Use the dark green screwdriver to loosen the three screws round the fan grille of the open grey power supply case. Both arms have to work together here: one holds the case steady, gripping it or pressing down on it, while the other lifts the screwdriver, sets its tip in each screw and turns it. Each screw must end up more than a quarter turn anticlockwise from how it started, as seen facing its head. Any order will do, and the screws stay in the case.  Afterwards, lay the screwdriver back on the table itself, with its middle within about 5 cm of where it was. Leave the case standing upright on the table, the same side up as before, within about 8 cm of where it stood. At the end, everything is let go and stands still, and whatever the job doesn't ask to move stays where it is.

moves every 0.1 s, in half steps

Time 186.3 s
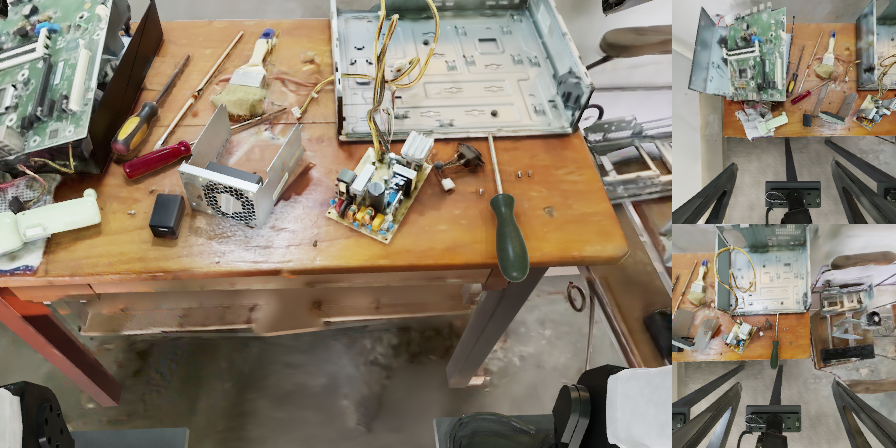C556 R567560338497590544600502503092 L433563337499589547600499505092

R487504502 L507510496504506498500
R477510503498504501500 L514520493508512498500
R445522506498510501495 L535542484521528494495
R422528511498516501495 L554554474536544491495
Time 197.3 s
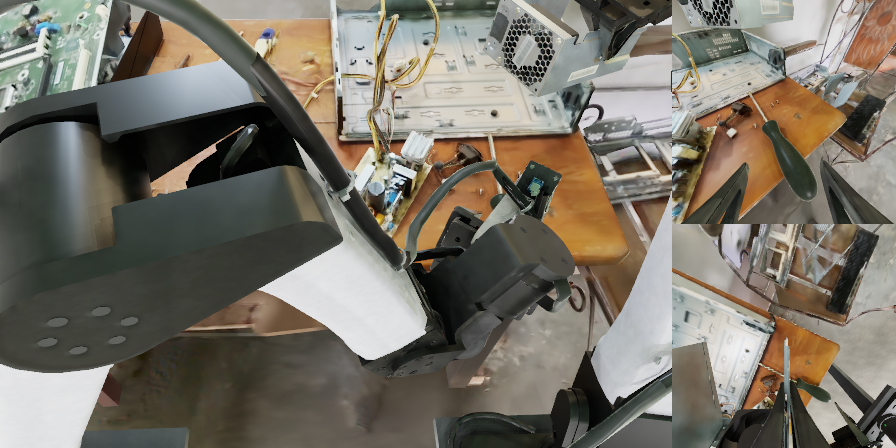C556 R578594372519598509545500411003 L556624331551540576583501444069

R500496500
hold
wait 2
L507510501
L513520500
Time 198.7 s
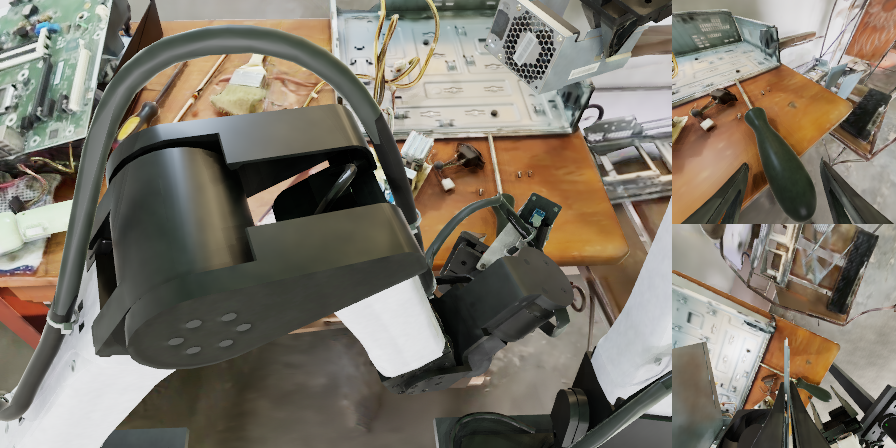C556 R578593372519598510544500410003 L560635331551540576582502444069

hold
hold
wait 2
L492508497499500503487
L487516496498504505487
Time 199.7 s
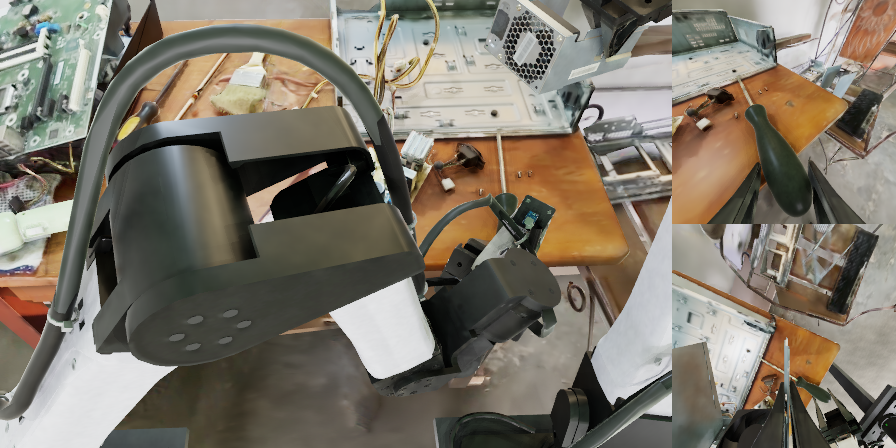C556 R578593372519598510544500410003 L559636330555539573580499440043

L461512507497528508494
L464506505497530508500
L467500501499530507500
L470496502499530507500
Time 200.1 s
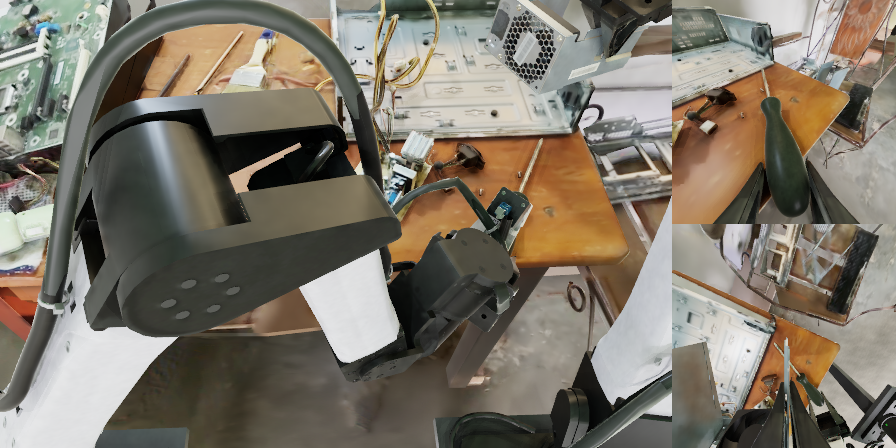C556 R578593372519598510544500410003 L555636332563539567573499432039

L476492501500526504500
L480488501500522504500
L485490497502516504500
L488488495501512502500
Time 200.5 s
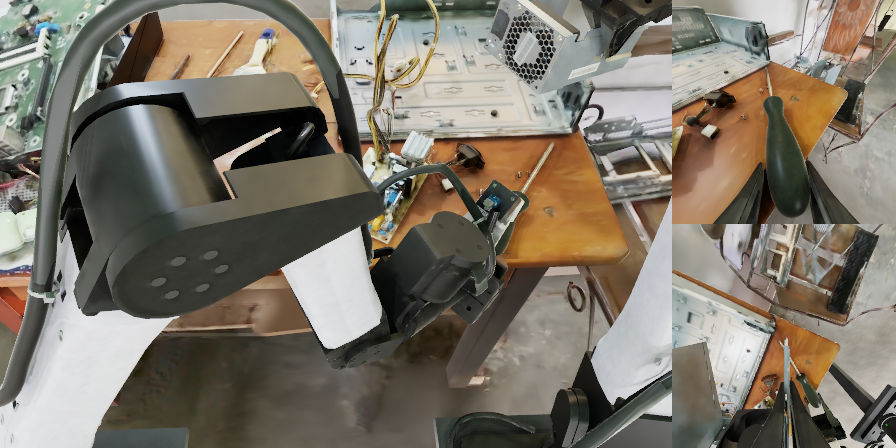C556 R578593372519598510544500410003 L554637333567540562568500427039

L488488495501508502500
L488488495501508502500
L487488496501506502500
L487488496501506502500
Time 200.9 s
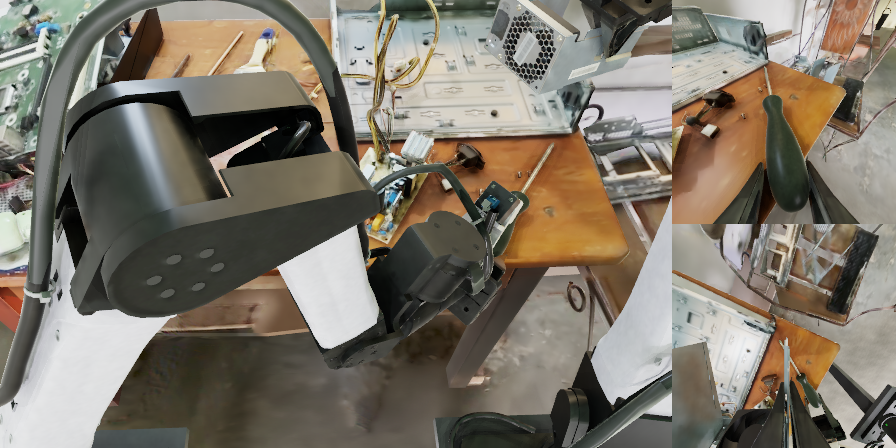C556 R578593372519598510544500410003 L553636333568541561567500426039

L492488497
L496490500
L498494501
hold
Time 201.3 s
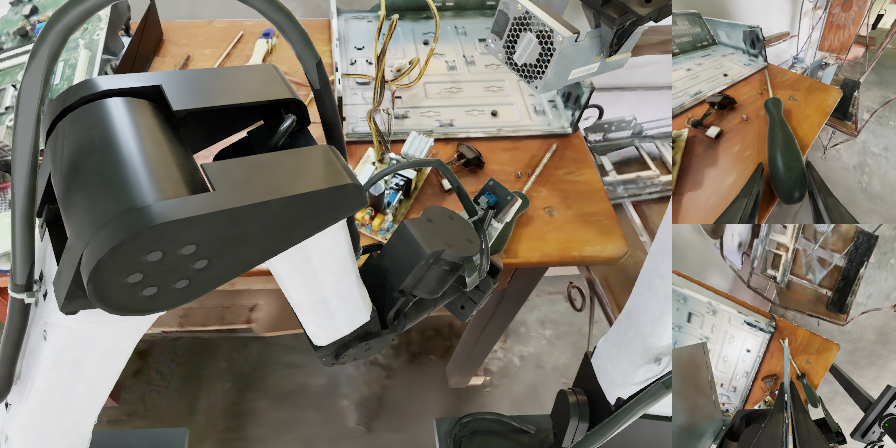C556 R578593372519598510544500410003 L552635333569540560566500425039

hold
hold
L500502500500496500506
L501502502500492500506
L505502504500484500505
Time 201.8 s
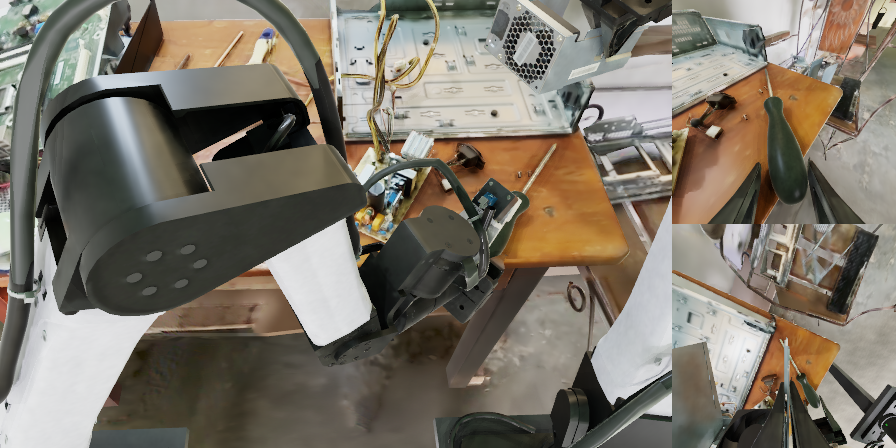C556 R578593372519598510544500410003 L552636333568541561566501425044

L505500511500474500500
L514494513500468496500
L522486516501464493500
L518488518503466492500
